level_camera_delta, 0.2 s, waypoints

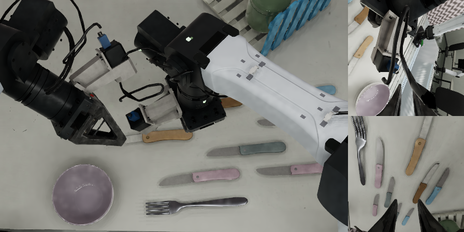R 28 745 253, 1 100 -3, -39 3 92, 35. L -94 635 185, 71 63 -31, 39 -72 -57, 20. Camera 853, -1 95 32, 100 1 0

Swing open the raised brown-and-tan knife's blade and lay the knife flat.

R499495502502500501501 L500500500500500500501
